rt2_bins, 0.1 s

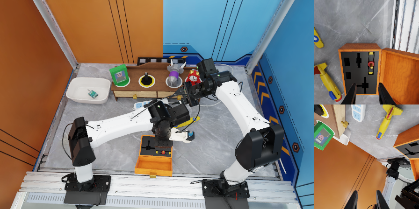R 305 -67 254, 1 80 -60, -83 -33 -46, 27. L 149 -39 160, -2 -12 -99, -100 5 1, 33. Camera -134 -26 905, 54 4 -84, 4 -100 -2

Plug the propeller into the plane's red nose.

0 128 128 128 128 128 128 181 127 127 125 128 127 128 169
